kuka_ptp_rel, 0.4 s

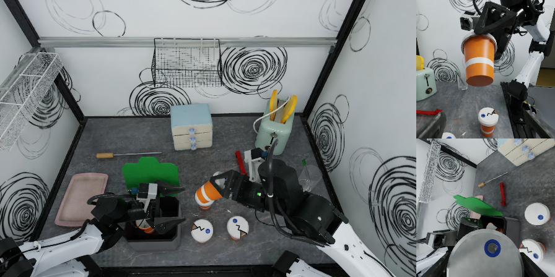R joints 43 47 64 -47 -9 58, 177 -102 321, 53 69 -49, 10 -63 -77, 74. L joints -39 66 17 61 45 -12, 160 20 252, 7 -99 15, -100 -6 4, 89. Camera -132 -48 895, 63 -2 -77, -2 -100 1

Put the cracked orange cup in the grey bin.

R: PTP_REL {A1 1.17, A2 -0.37, A3 0.01, A4 0.94, A5 0.46, A6 1.41}
R: GRIP(60.0)
L: PTP_REL {A1 -2.05, A2 2.93, A3 0.60, A4 4.35, A5 -2.55, A6 -0.38}
L: GRIP(89.4)
